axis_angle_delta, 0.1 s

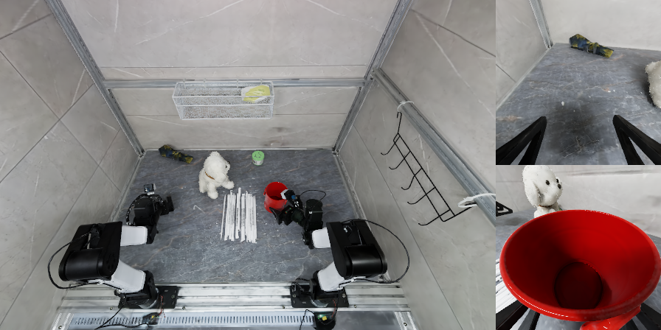R 338 -190 86, 73 61 -32, 64 -77 0, 89. L 375 352 70, 88 17 -45, 19 -98 0, 94. Camera -122 -55 891, 65 0 -76, 0 -100 -1

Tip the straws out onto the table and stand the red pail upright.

right position: 1.0 -2.7 -0.8; rotation: 0.11 0.26 0.96 4.0; gripper: 4.9
